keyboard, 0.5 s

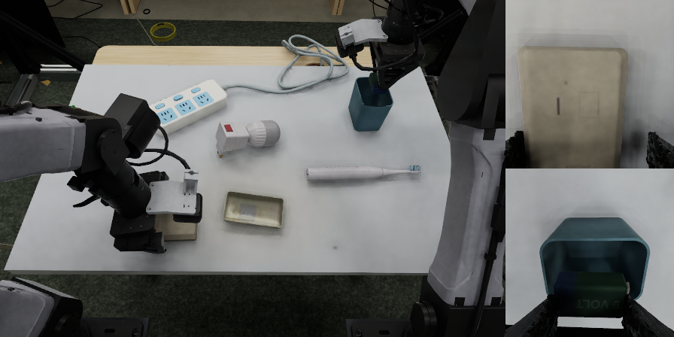R 242 447 508, 1 100 -1, -2 1 100, 43. L -151 551 250, 23 97 -3, 4 -4 -100, 76. Camera 567, 1 83 56, 100 -1 0

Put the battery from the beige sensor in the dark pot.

R> d1 f25 x43 L> a1 s1 x1
